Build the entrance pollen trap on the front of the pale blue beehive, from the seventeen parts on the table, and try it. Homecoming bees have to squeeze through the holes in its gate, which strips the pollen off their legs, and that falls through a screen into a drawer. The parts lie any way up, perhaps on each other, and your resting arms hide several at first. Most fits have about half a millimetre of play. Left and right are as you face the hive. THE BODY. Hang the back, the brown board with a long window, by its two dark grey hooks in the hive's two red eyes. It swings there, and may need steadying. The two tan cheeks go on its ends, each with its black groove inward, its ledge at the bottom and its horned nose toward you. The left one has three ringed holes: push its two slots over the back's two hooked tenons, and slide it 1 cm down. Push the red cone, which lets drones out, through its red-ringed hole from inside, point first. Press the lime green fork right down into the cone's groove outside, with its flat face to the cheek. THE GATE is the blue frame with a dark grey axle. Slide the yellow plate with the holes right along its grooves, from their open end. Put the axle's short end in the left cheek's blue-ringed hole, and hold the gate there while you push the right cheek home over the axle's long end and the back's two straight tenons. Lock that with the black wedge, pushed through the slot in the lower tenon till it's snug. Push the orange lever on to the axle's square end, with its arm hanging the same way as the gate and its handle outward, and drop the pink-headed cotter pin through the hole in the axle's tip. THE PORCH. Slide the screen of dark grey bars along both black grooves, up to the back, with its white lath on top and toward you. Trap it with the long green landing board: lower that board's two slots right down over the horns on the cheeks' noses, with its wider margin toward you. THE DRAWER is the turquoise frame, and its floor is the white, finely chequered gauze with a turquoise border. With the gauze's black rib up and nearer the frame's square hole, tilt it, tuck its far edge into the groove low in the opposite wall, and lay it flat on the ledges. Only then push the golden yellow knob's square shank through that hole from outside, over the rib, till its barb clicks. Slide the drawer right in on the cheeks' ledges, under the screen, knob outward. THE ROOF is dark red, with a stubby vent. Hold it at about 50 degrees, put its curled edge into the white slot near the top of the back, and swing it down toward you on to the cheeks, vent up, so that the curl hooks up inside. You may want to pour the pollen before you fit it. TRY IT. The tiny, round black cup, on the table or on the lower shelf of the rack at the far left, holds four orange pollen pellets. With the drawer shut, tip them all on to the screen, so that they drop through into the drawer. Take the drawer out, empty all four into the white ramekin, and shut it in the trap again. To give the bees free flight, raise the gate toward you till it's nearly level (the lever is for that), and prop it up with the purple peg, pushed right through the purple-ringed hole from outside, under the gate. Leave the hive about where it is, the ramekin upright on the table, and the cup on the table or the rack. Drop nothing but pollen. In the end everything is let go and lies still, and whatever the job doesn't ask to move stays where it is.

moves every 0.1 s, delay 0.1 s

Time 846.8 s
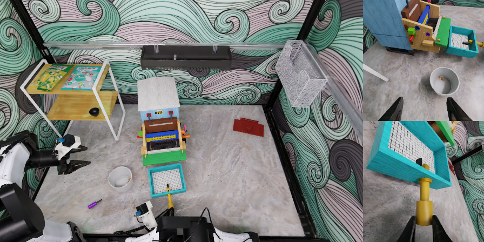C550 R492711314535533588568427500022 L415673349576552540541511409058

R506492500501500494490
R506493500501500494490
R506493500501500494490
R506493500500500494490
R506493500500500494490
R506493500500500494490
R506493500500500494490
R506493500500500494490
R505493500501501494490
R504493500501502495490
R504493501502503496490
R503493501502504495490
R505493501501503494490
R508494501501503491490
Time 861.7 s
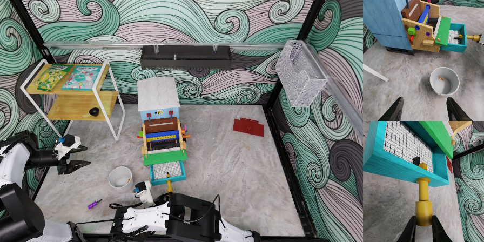C550 R490704326544542579564424504021 L415673349576552540541511409058

R500507490503502498490
R501507489502501497490
R503505489501501495490
R504503489500500494490
R504503489500500493490
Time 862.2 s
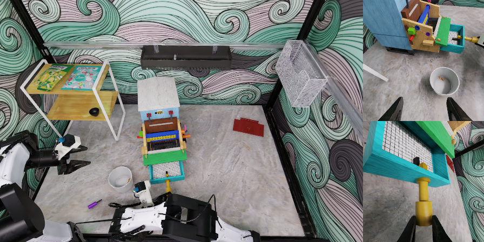C550 R489705326544541580568427500021 L415673349576552540541511409058

R505503489499499492490
R505503489499499492490
R507501490499500492490
R507499491498500492490
R508496493498500492490
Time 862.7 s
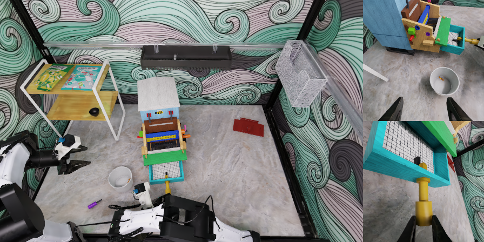C550 R488707325544540581568427499021 L415673349576552540541511409058

R509494496498501492490
R510494497498501492490
R510494497498501492490
R510494497498501492490
R510494497498501492490
R510494497498501492490
R510494497498501492490
R510493498498501492490
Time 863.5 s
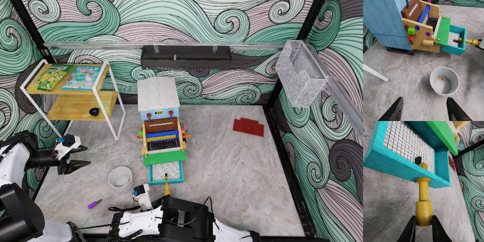C550 R488708324544540580568427499021 L415673349576552540541511409058

R510493499498501492490
R509492500499500492490
R509492500499500492490
R509492501499500492490
R508491501500500492490
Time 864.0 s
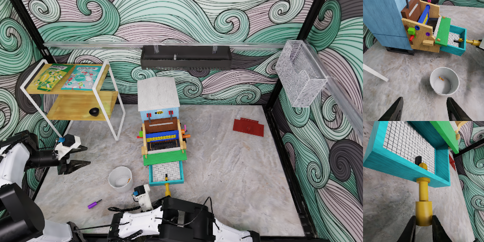C550 R488708324544541580568427500021 L415673349576552540541511409058

R508491501499500493490
R508491501499499493490
R508491502499499494490
R507491503498498495490
R506490504498498496490
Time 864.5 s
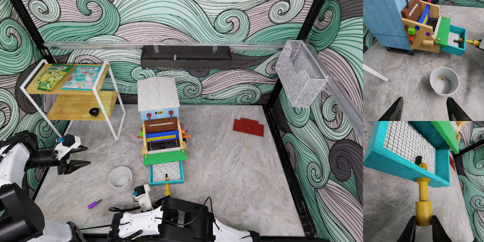C550 R489708324544540580567426500021 L415673349576552540541511409058

R505490505497498497490
R504491506496498499490
R503492507496498500490
R502494507497498502490
R500496507497499503490
